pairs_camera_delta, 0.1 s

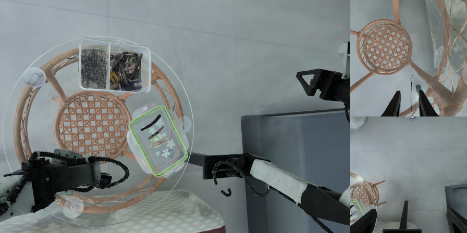R 369 -105 724, -39 -44 81, 90 3 44, 94. L -274 142 730, -9 11 99, -21 97 -12, 25. Camera 898, 44 -3 -90

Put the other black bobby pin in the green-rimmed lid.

R: position x=+0 y=+0 z=+0 rotation rx=+0.0 ry=+0.0 rz=+0.0 grip=+1 | L: position x=-4 y=+2 z=+3 rotation rx=-0.4 ry=-0.7 rz=+0.4 grip=+1
